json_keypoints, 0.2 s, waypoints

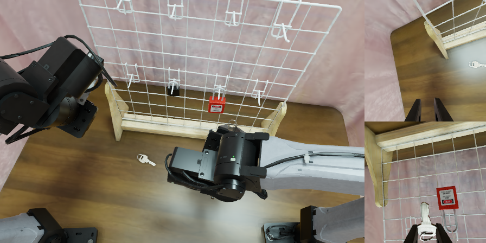R 200 -118 213, 83 -22 -51, 31 94 11, 24. L 225 214 271, 54 12 -83, -37 -86 -36, 18. Camera -83 -1 720, 52 -1 -85, -2 -100 0
{"right": {"points": [100.0, -91.2, 274.0, 193.1, -138.3, 210.9, 207.0, -96.8, 215.7]}, "left": {"points": [159.9, 199.6, 371.4, 217.5, 197.2, 264.5, 231.7, 229.8, 278.2]}}

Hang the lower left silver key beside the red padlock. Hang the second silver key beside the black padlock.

{"right": {"points": [107.4, -67.7, 292.3, 212.3, -106.4, 244.7, 221.0, -70.3, 249.2]}, "left": {"points": [163.2, 205.0, 360.7, 219.0, 210.0, 252.9, 229.2, 243.6, 266.2]}}
